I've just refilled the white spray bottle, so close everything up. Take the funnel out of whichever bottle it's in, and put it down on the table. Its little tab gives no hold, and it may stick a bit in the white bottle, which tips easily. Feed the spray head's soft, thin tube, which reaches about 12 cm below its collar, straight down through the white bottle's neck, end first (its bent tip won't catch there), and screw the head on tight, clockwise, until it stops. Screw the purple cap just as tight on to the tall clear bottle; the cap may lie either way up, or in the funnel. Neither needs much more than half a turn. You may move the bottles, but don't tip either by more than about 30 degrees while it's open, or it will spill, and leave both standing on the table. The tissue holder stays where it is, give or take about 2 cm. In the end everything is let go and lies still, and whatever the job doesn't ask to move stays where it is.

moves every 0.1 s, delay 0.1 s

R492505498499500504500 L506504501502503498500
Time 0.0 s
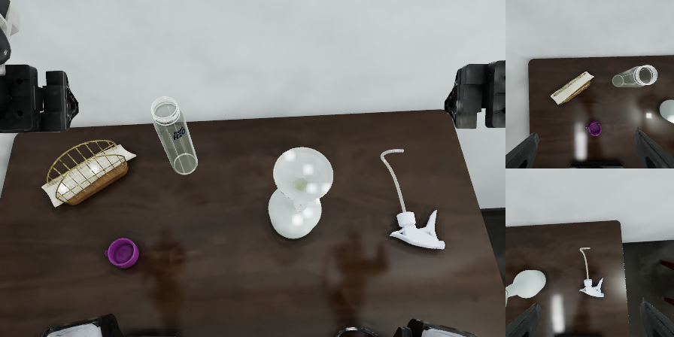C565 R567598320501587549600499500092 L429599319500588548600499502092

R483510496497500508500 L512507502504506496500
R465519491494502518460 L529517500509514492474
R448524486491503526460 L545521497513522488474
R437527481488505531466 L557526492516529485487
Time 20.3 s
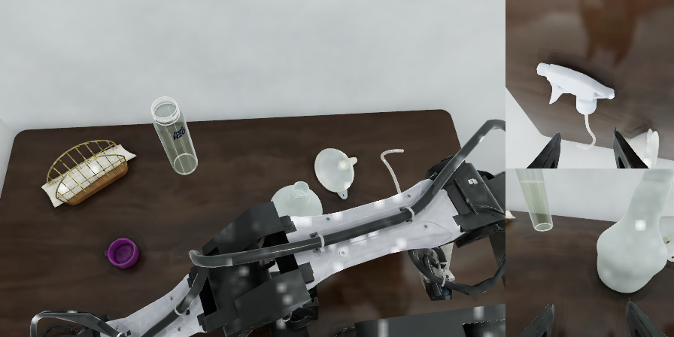C565 R504666287483525595598494519065 L563660304513594531402516493049

R499492499504500502500 L501505504502502502500
R499492499504500502500 L500506503
R499492499504500502500 L500506502
R499492499504500502500 L501506502
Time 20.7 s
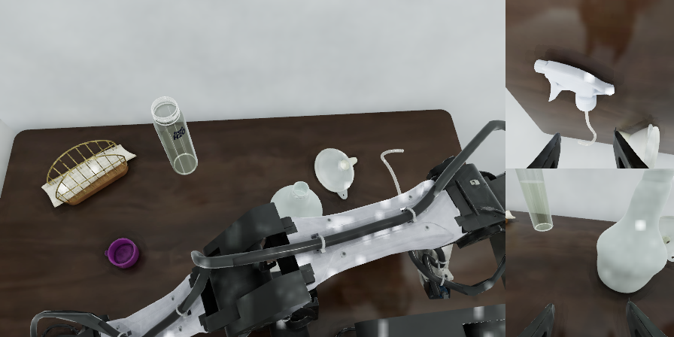C565 R504665287483525595598494519065 L563660304512594532401515494049

R499493499504500502500 L501506502
R499495500503500502500 L500506502
R499496500 L500505502
R500498500 L500505501
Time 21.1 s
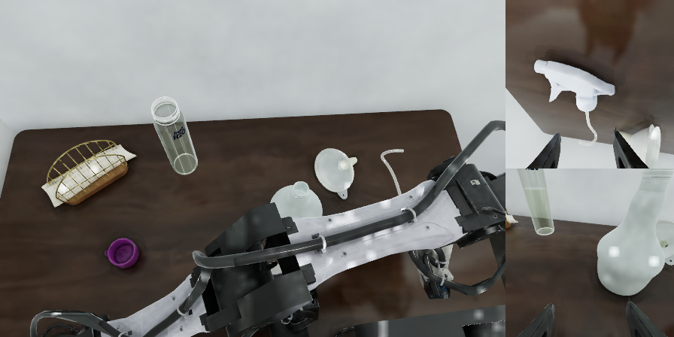C565 R504664287482522596598495519065 L563660304512594533401515494049

L500505501
L500505501
L500505501
L500505501
L500505501
L500505502
L500505501
L500505501
L500505501
L500505501
L500505502
L500505501
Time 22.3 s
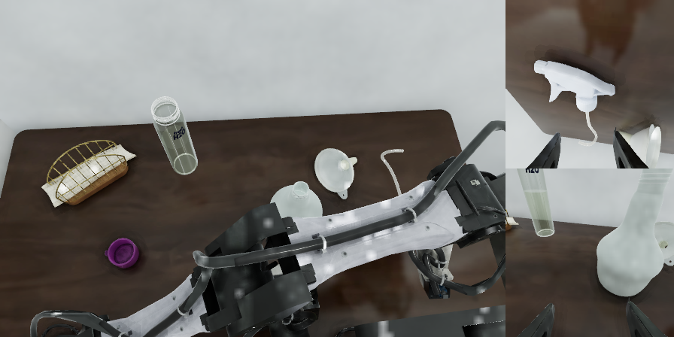C565 R504664287482521596598495519065 L563661304512594532401515494048

L500504501
L500503501
L499503501
L500503501
L502508501
L504513503
L505524505
L508532508
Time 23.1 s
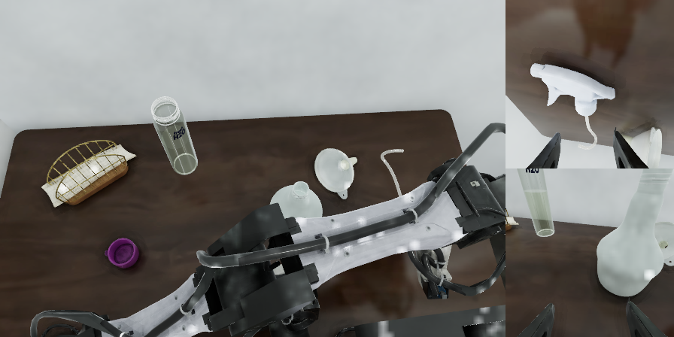C565 R504664287482521596598495519065 L564664305512594532401514495048

L507533509
L503533510
L500526510
L498521509
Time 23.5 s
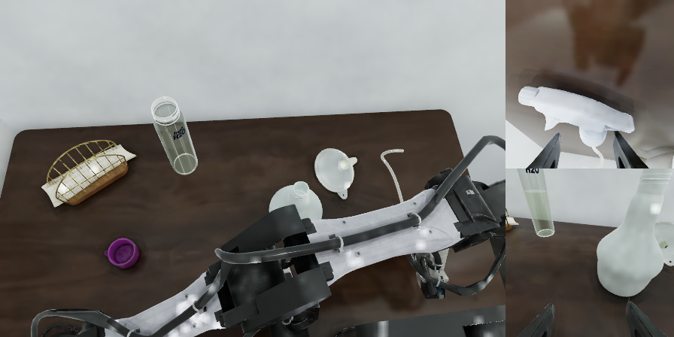C565 R504664287482521596598495519065 L567672307513594533401515495048

L496517506
L494516504
L494515503499500503500
L494514503
